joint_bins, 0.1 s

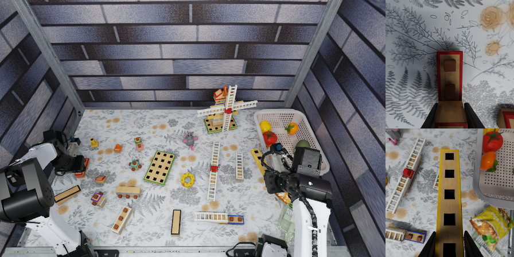R joints -18 50 58 -66 -16 -23, 216 -325 204, 56 10 -82, 17 -99 0, 31. L joints 24 103 67 -42 6 21, 342 437 38, 24 -1 -97, 4 -100 2, 31. Camera -120 -59 874, 64 0 -77, 0 -100 0

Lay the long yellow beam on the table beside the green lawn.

128 128 128 128 128 128 0 128 128 128 128 128 128 0
